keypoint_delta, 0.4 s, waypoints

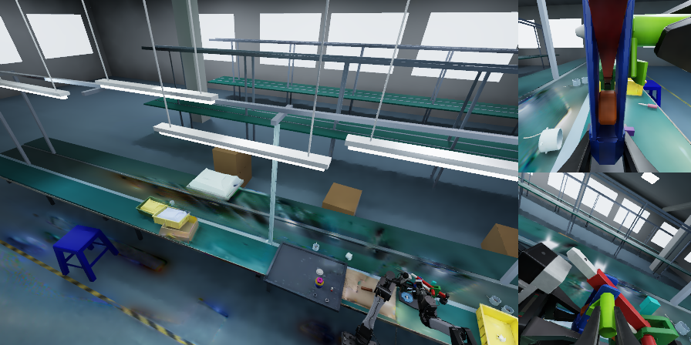R 1082 1512 960, 39 -1 92, 82 -46 -35, 14. L 1093 1601 1000, 93 -7 -36, -36 0 -93, 29. Camera 1754, 0 54 84, 100 0 0

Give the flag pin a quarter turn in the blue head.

R500500500514500494483502507 L500501500510498526489498472
